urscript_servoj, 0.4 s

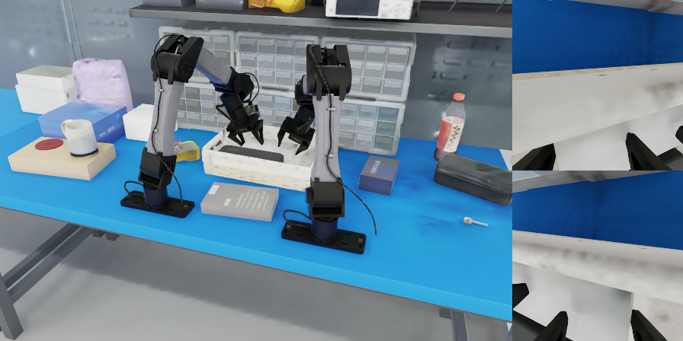R joints 19 108 72 -31 -16 21, 383 -43 47, 24 39 -89, 7 -92 -38, 60. L joints -13 110 75 -38 18 -14, 391 87 41, 19 -36 -91, -7 -93 35, 66. Camera -820 -332 635, 83 28 -48, 32 -95 0
servoj([0.3343, 1.8842, 1.2545, -0.5480, -0.2754, 0.3586]) # right
rq_move(88) # right
servoj([-0.2329, 1.9203, 1.3096, -0.6584, 0.3228, -0.2485]) # left
rq_move(72) # left

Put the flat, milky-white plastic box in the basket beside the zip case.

servoj([0.3442, 1.8874, 1.2498, -0.5432, -0.2341, 0.3856]) # right
rq_move(89) # right
servoj([-0.1953, 1.8476, 1.3894, -0.8496, 0.3054, -0.2088]) # left
